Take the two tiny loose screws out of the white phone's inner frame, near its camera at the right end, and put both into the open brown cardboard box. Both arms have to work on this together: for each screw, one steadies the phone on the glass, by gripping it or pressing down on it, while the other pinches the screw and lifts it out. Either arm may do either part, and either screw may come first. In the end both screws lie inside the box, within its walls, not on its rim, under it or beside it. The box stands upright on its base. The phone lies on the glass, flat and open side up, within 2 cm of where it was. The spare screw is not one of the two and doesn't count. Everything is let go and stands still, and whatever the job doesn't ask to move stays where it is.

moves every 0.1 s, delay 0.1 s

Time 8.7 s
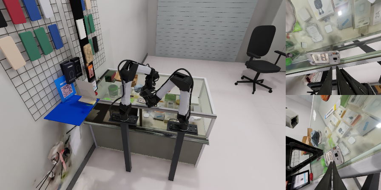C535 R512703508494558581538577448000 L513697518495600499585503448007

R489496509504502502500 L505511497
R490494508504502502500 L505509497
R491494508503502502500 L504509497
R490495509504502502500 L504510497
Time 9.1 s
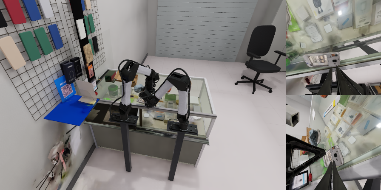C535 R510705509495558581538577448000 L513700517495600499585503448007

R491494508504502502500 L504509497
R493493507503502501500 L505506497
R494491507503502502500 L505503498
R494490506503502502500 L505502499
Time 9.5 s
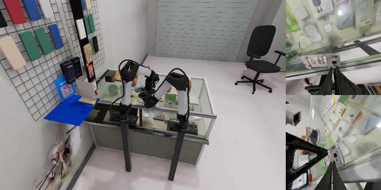C535 R509706510494557582537577448000 L513702517495600498585503448007

R495491506503502501500 L505502499
R495491506503502501500 L505502499
R495491506503502501500 L505502499
R496492506503502501500 L504502499
R496492505503502501500 L502501500
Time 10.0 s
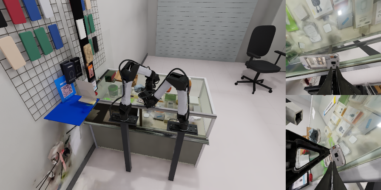C535 R508706510494557582537577449000 L513702516496600498585503448007

R497493504503502501500
R498494504
R497495504
R497495503
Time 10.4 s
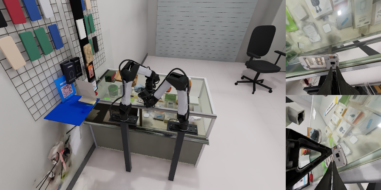C535 R508705510495557582537578449000 L514702516496600498585502448007

R497494503
R497494503
R497494503
R496494503
R497494503
R497494503
R496494503
R496494503
R496494503
R496494503
R496494503
R497495503
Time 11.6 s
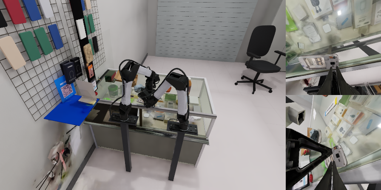C535 R508705511495556583537578449000 L514702516496600498585502448007

R498496501
R499498501
hold
hold
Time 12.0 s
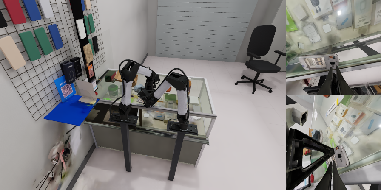C535 R508704511495555583536579450000 L514702516496600498585502448007

R496503496499498499500 L501502499
R494507493499497498500 L501504498501500499500
R495506493499497498500 L501504498
R498508496498499498500 L500504496
R501508498 L502503497501500499500
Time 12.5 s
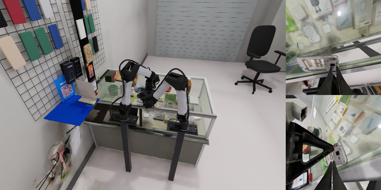C535 R506706510494556583538578450000 L514704516497600499585502448007

R502510498498500497500 L502503496
R503511498498499497500 L502502496501500499500
R502507498 L502500497
R502507498499499498500 L502500497
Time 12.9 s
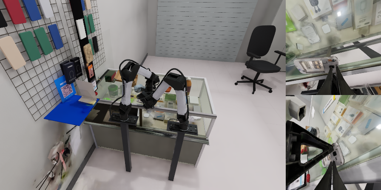C535 R507708509496557582539576449000 L514705516497600499585502448007

R502508498498500497500 L502500497501500498500
R503510497498500497500 L502500497
R503509497498499497500 L502499497
R502507498 L502497498
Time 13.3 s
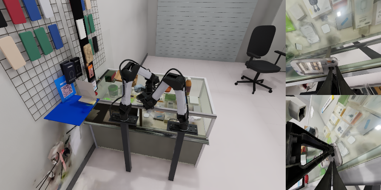C535 R507710509497557582541576449000 L514707515498600499586502448007

R502507497 L502496499
R502507497 L502496499
R502507497 L502496499
R502507497 L502496499
R502507497 L502496499
R502506497 L502496499
R502506497 L502496499
R502506497 L502496499
R502506497 L501496500
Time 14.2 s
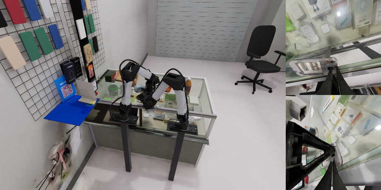C535 R507710509497557582540576449000 L514707515498600499586501448007

R502506497 L501496500
R502506498 L501496501
R502506498 L501496501
R502506498 L501496501
R502506498 L501496501
R502506497 L501496501
R502506497 L501496501
R502506498 L500497500
R502506498
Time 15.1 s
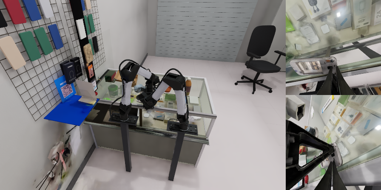C535 R507710509497557582540576449000 L515706515499600500586501448007

R502506498
R502506497
R502506498
R502506498 L500502499
R502506498 L500503499500501501500
R502506498 L500504499
R502506498 L500505499499501501500
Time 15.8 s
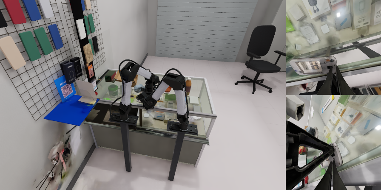C535 R507710509497557582540576449000 L515706515499600500585501448007

R502506498 L499506499
R502506498 L498507499498500502500
R502506498 L498507499498500503500
R502506498 L498508499498500503500
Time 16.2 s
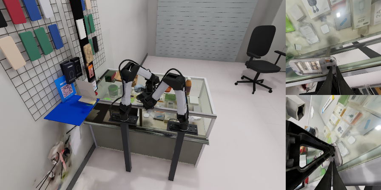C535 R507710509497557582540576449000 L515706514499600500585501448007

R502506498 L498508499498500503500
R502506498 L498509499497500503500
R502506498 L498510498497500503500
R502506498 L498511498497500504500
R502506498 L497511498497500504500
R502506497 L497511498497500504500
R502506498 L497510499497500503500
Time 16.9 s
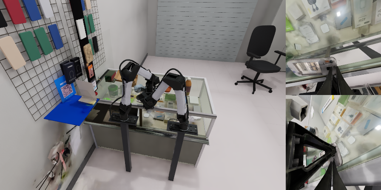C535 R507710509497557582540576449000 L515707514498600499585501448007

R502506498 L497511499497500504500
R502506498 L497511498497500504500
R502506497 L497511498497500504500
R502506498 L500500500500500500500
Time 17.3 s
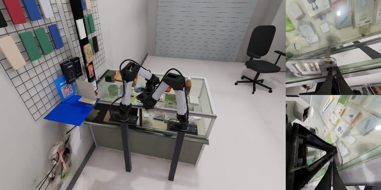C535 R507710509497557582540576449000 L515708514497600498585502448007

R502506498
R502506498
R502506498
R502506498 L500501500500500500495
R502506498 L500501500500500500495
R502506497
R502506497
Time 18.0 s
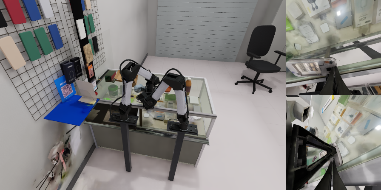C535 R507710509497557582541576449000 L515708514497600498585501448001

R502506498
R502506498 L499501500500500500508
R502506498
R502506498
R502506498
R502506497
R502506498
R502506498
R502506498
R502506497 L501495501501500499500
R502506498 L502489502503500497500
R502506498 L504480504506500495500
R502506497 L506472506508500492500
